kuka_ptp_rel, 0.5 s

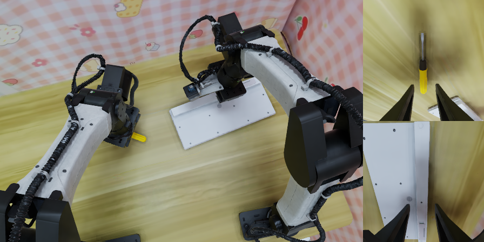R joints 8 117 84 -59 -11 -93, 361 -145 44, -6 18 -98, 98 19 -2, 48. L joints -20 105 68 -53 0 -79, 302 120 43, 0 -1 -100, 86 -51 0, 41. Camera 141 0 758, 22 -4 -98, -19 -98 0

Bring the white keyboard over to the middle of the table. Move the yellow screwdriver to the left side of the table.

R: PTP_REL {A1 0.07, A2 0.21, A3 -1.65, A4 1.95, A5 0.00, A6 0.07}
R: GRIP(46.8)
L: PTP_REL {A1 -0.02, A2 0.79, A3 -1.42, A4 2.31, A5 0.00, A6 -0.01}
L: GRIP(39.8)
